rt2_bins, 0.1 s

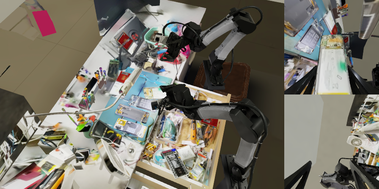R 328 -166 330, 63 73 27, 21 17 -96, 90. L 330 -61 139, 50 -73 -47, 17 -45 88, 69. Camera 428 667 1140, 1 -59 -81, -100 -1 0

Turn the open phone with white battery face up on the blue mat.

0 126 123 138 129 120 127 0 130 121 124 145 120 123 93
